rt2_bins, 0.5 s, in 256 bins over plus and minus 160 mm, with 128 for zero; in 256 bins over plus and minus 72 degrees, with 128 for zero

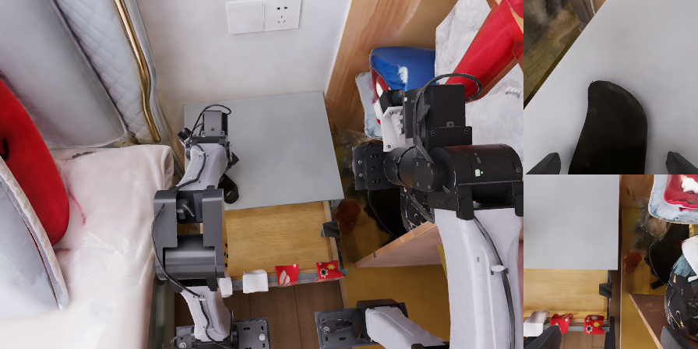R 269 -165 310, 46 1 -89, 1 -100 -1, 74. L 418 169 23, 25 20 -95, 63 -78 1, 79. Camera 44 54 844, 39 -2 -92, -10 -99 -2

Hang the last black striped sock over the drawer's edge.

0 128 128 128 128 128 128 46 128 128 128 128 128 127 88
